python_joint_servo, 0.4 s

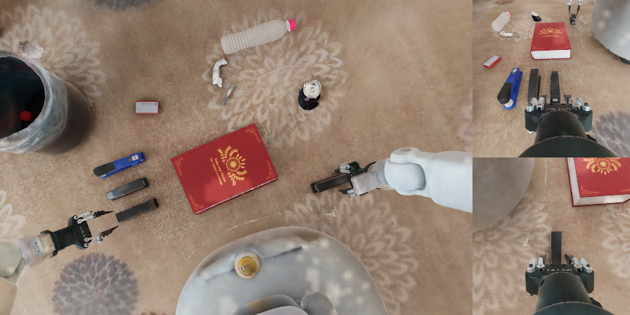R joints -9 30 -89 84 19 -4 -17, 241 -319 43, 0 26 -96, 100 0 0, 52. L joints 17 -38 72 -46 -37 -38 43, 344 341 69, 4 -65 -76, -100 -7 0, 44. Camera 333 -23 1120, 7 -3 -100, -31 -95 1
right.servo_j([-0.161, 0.523, -1.556, 1.463, 0.336, -0.076, -0.291])
right.gripper.move(0.052)
left.servo_j([0.304, -0.655, 1.253, -0.799, -0.652, -0.662, 0.743])
left.gripper.move(0.044)

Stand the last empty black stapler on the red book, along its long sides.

right.servo_j([-0.234, 0.586, -1.509, 1.377, 0.340, -0.063, -0.279])
right.gripper.move(0.012)
left.servo_j([0.292, -0.569, 1.193, -0.921, -0.624, -0.619, 0.766])
left.gripper.move(0.046)
